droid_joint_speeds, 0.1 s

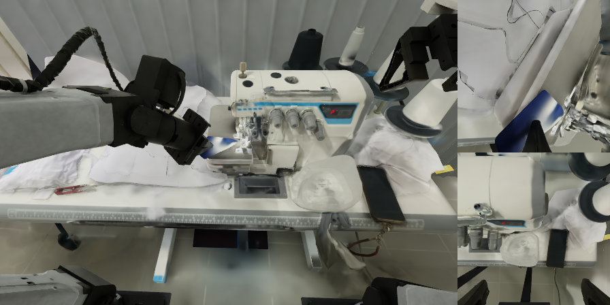R joints -12 77 99 -84 -6 -11, 274 -269 307, 47 1 -88, 1 -100 -1, 93. L joints -20 78 49 -23 15 -68, 320 67 124, 48 -44 -76, 50 -57 65, 0. Camera -9 4 468, 66 3 -75, 3 -100 -2

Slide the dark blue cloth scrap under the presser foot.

[0.00, 0.00, 0.00, 0.00, 0.00, 0.00, 0.00, 0.01, 0.07, -0.01, 0.03, 0.02, -0.01, 1.00]
